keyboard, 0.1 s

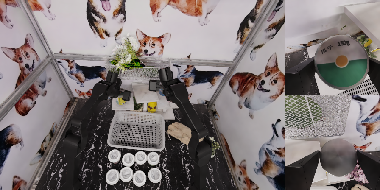R 148 541 599, 9 56 82, 99 -1 -11, 58. L -130 645 622, 22 75 63, 94 0 -33, 69. Camera 893, 2 72 69, 100 -3 0

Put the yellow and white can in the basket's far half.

R> r2 s2 x11 L> x7
